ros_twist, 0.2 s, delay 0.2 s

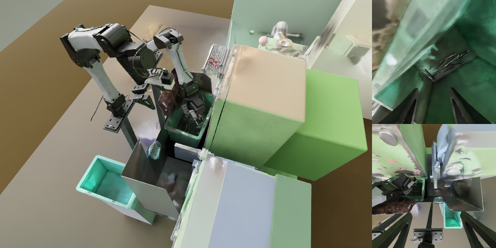R 276 -261 605, 47 -1 -88, -1 -100 1, 92. L 354 -15 197, 13 13 -98, -73 -66 -18, 59. Camera 534 -695 1200, -17 50 -85, 95 31 -1

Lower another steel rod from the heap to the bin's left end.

right_twist: {linear: {x: 0.000, y: 0.000, z: 0.000}, angular: {x: 0.00, y: 0.00, z: 0.00}}
right_gripper: {position: 0.092}
left_twist: {linear: {x: -0.003, y: 0.003, z: -0.006}, angular: {x: 0.00, y: 0.01, z: 0.02}}
left_gripper: {position: 0.060}
